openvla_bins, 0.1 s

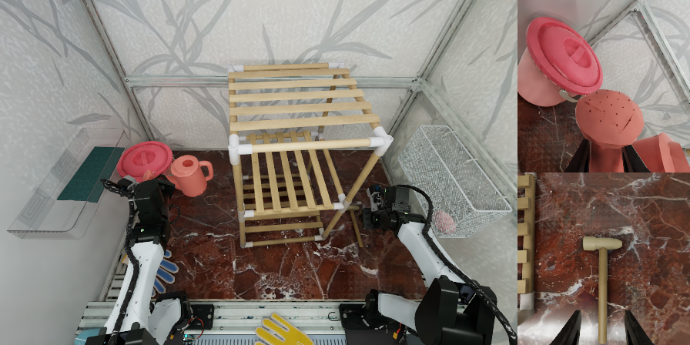R 396 163 873, -2 12 99, 100 0 2, 40. L -320 27 774, -28 -53 80, 49 -80 -36, 27. Camera 893, 1 -63 -78

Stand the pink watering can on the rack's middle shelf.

128 128 128 128 128 128 106 133 116 124 127 138 138 0
